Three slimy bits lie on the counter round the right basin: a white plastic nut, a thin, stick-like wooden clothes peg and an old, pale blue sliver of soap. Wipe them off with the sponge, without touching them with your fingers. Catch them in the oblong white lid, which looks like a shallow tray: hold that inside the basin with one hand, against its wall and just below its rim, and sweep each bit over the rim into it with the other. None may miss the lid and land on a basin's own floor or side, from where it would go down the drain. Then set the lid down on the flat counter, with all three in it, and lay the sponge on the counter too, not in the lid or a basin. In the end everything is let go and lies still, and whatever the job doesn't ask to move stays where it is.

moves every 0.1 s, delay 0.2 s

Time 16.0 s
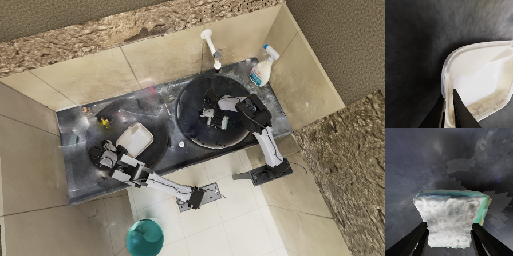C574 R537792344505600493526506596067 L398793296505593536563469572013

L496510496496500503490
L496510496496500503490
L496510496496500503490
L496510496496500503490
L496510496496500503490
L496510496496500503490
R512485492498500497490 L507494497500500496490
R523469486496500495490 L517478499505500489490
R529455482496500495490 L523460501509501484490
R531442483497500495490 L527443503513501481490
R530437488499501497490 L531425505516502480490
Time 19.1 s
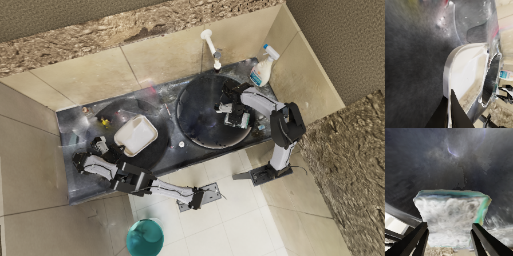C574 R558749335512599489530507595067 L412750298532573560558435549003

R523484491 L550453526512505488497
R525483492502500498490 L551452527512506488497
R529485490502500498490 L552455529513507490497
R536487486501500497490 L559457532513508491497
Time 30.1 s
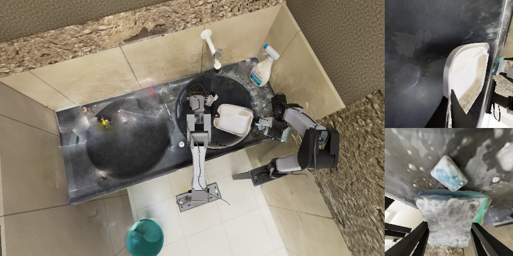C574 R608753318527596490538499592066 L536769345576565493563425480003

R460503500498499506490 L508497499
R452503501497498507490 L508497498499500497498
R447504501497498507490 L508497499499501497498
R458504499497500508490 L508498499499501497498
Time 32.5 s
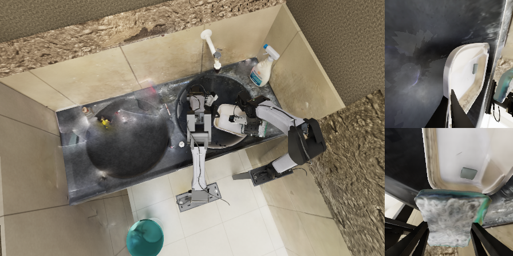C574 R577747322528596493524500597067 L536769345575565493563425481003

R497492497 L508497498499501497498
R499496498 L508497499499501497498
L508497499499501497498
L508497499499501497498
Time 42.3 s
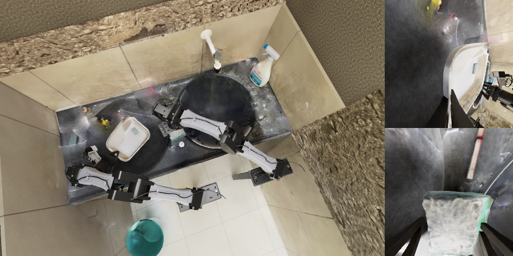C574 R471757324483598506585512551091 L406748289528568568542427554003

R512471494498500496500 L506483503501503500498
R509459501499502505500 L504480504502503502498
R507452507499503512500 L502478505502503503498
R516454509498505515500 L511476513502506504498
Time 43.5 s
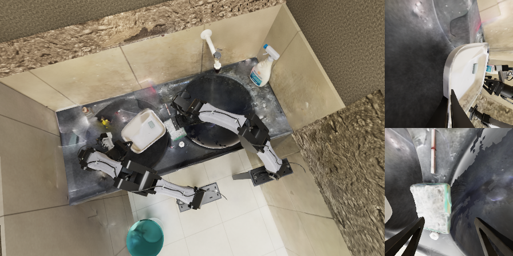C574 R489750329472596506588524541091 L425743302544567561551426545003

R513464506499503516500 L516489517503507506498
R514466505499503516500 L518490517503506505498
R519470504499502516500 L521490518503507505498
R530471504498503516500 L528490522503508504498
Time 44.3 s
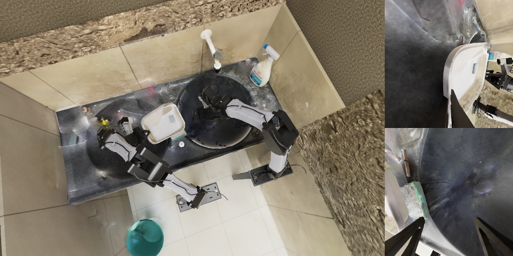C574 R511746336459591507589539524091 L445742315554567551561427531003

R520472504501500514500 L520492519502504503498
R518470509503501515500 L521492520502504503498
R518471509504501516500 L521493521502504504498
R527473507504502516500 L528494523502505504498
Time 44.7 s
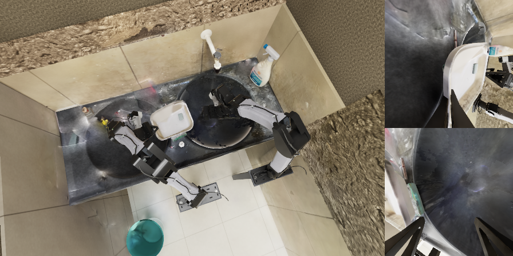C574 R521745338453588509588545518091 L455743321558568546564428526003

R520473507505501514500 L521493519502503504498
R515475509506501513500 L522494520502504504498
R512478509507501512500 L522495520502503504498
R516482510506503511500 L527497523502504504498
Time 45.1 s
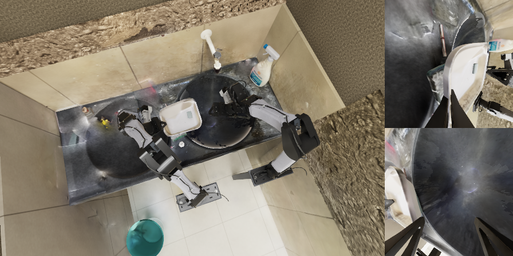C574 R532745341449585513586550511091 L466743326561568541566428521003

R512480509506502510500 L520496519502503504498
R504482508506501510500 L520498521503504504498
R496486505505499510500 L519502522504504505498
R496490504504499509500 L522506524505504505498
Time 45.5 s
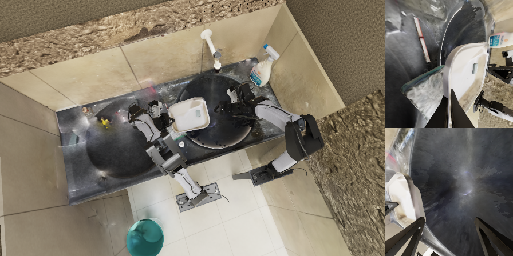C574 R538747343447583517585553506091 L476745331563569536569429516003

R493492505503500508500 L528510519503505503498
R490495504503500507500 L527511514501505502498
R488497502501499506500 L520511510500504501498
R488500500500499505500 L515511508500503501498
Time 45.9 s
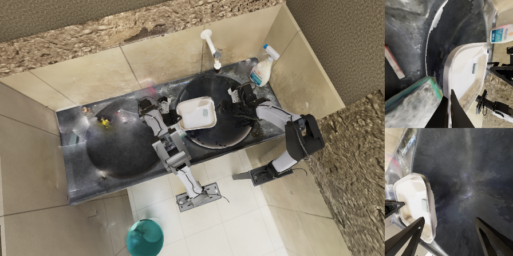C574 R538747345445581521583555507091 L486748335564570531571430510003

R490499500500499505500 L512512506499502500498
R490495499500499505500 L506511504
R490497496499498504500 L501510503
R489500493498497503500 L498510503
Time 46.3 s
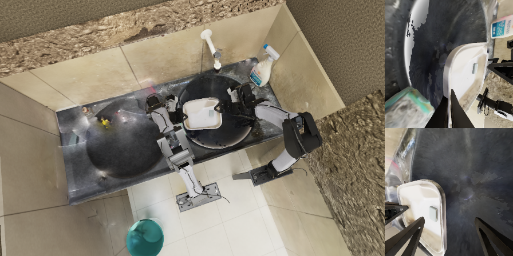C574 R538749347445580522583555506091 L492748337566570528572431505003

R489502492498497503500 L497510503
R490501492498497503500 L497510503
R490500493498497503500 L497510503
R491501492498497503500 L497509502
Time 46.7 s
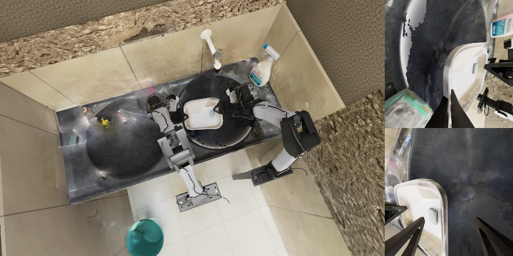C574 R536752346445581520583555505091 L492748337566570528572431505003

R491501492498497503500 L498506502
R492498493499497503500 L498502501
R492495495499498503500
R493494495499498504500
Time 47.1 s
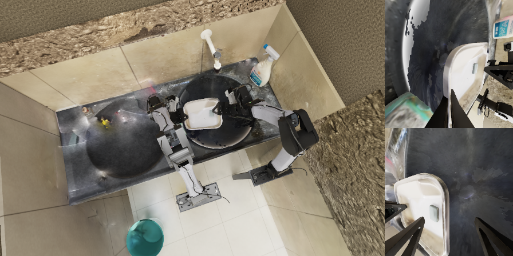C574 R536754345446582518584554505091 L491751337565570528572431508003

R493494495499498504500
R493494495499498504500
R493494495499498503500
R494494495499498503500
R495495496499498503500
R497495497500499503500
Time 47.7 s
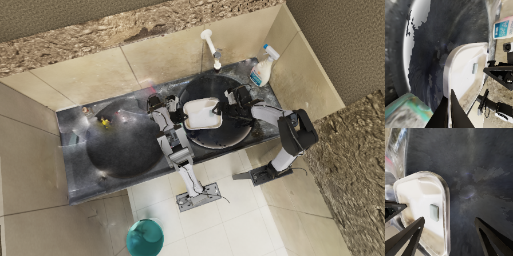C574 R535754344445582517583555506091 L491751337565570528572431508003

R498495499
R499496500
R499495502
R499495502
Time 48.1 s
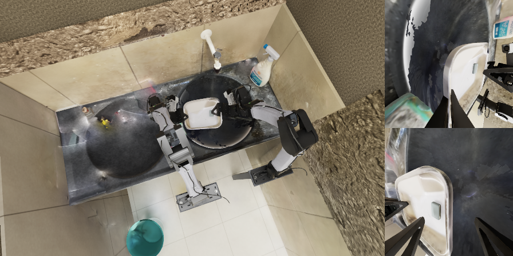C574 R534754343443581516582557505091 L491751337565570528572431508003

R500495502
R500496502
R500496502
R500497501
hold
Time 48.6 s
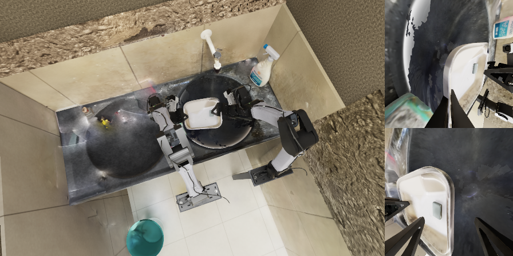C574 R534753343443580516582557506091 L491751337565570528572431508003

hold
hold
hold
R500502501500500499460
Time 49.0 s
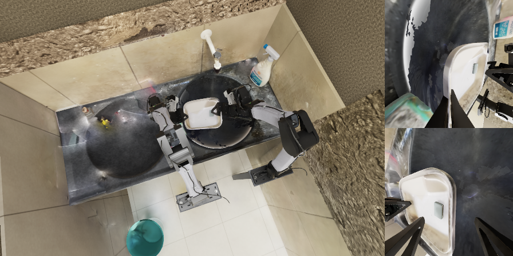C574 R534752343442580517582557506091 L491751337565570528572431508003

R500503501500500499460
R500505501500500499460
R500506501500500500460
R500506501499500499460
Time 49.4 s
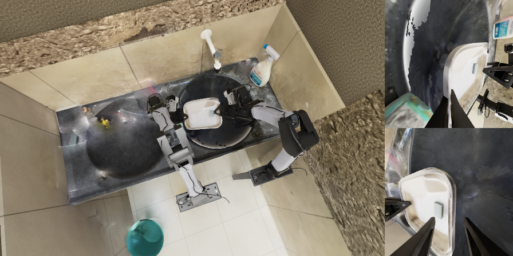C574 R534752343442580517582557506043 L491751337565570528572431508003

R501507500499500499477
R500506500499500499495
R500506500
R500506500
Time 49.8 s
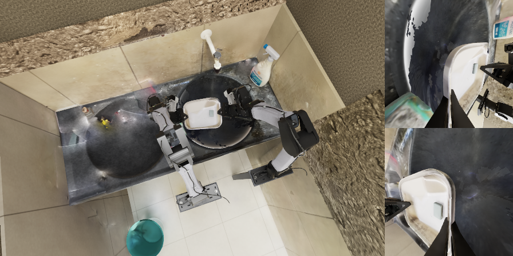C574 R534752344443580518582557507004 L491751337565570528571430508003

R500506500
R500506500
R500506500
R500505500
R500505500
R501504500
R501503500
R502503500
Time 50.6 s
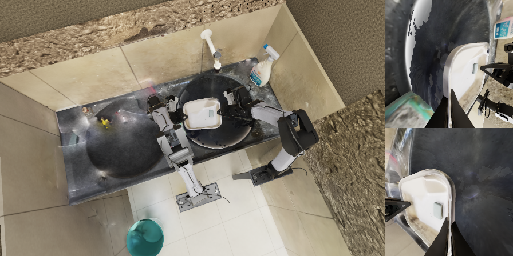C574 R533753344442580517581558507004 L491751337565571528572431508003

R502502500 L501499501
R502502500
R502502500 L501499501
R501502500 L501499501
R501502500
R501502500 L501499501
L501498501
L501498501
L501498501
L501498501
L501495500501500499540
R502501500 L500492500501500499540
L493484496500500500540
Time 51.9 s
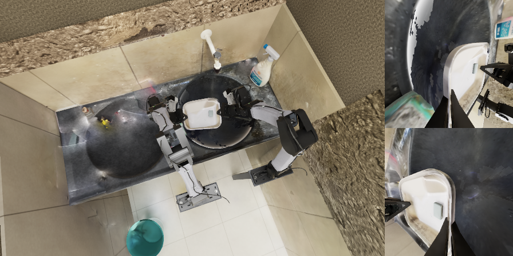C574 R534754344443580517582557507004 L491751337565570528572431508016

R497493500500499503497 L486477493499500501540
R496491501501499504497 L476471492502495508540
R496491501501499504497 L466469490506490515524
R487492514505502510497 L466473486507487521508
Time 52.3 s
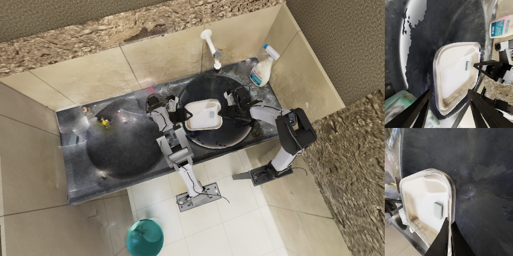C574 R535756343446582517584554505004 L490747336567568528570428507083

R479492527509505517497 L467480485508484525500
R480493527509505516497 L473491493505487521500
R483505522507505515497 L474501493505485522500
R487514516504504513497 L474507493505483524500
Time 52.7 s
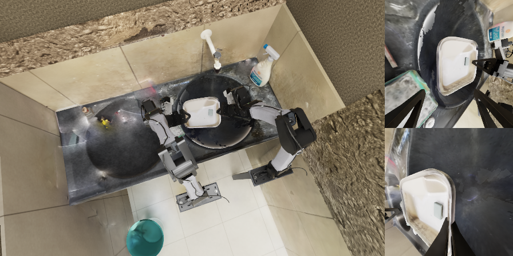C574 R531755348440577522580560505004 L486739330556574539577437508091

R489522514503505512497 L476508486506481527500
R490525512502505512497 L475503489509479529500
R493527509502504510497 L472500494511479531500
R495528506501503508497 L472499496511478531500
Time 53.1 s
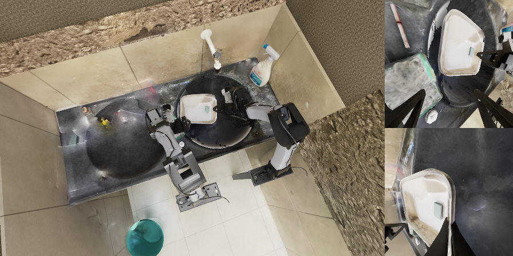C574 R528762351436572526575566501004 L485743322539580545585450516091

R497519504502502506497 L471496503510481525500
R500517499500501504497 L470495504510481524500
R501515497500500503497 L470493504510482523500
R502517495499500502497 L474494500509482522500
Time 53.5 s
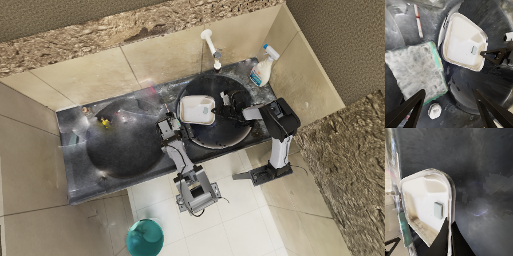C574 R527769352435571526573568498004 L485746317519583553591465522091

R503516494 L474491502509484519500
R502510496 L473490504510483520500
R501506497500499503497 L474491503510482520500
R501504498501500503497 L476491502510482520500
